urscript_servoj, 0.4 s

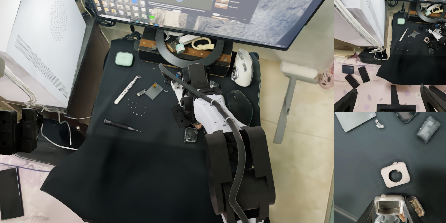R joints 17 140 88 -29 -6 -15, 436 -48 37, 13 16 -98, 53 -84 -7, 37. L joints 13 78 98 -84 6 10, 277 250 437, 46 1 -89, 4 -100 0, 92. Camera 173 -28 949, 28 4 -96, 13 -99 0
servoj([0.2952, 2.4380, 1.5406, -0.5144, -0.1083, -0.2537]) # right
rq_move(151) # right
servoj([0.2325, 1.3563, 1.7053, -1.4589, 0.1011, 0.1777]) # left
rq_move(0) # left

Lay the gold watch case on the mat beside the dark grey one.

servoj([0.3219, 2.3744, 1.5421, -0.5520, -0.0716, 0.1541]) # right
rq_move(167) # right
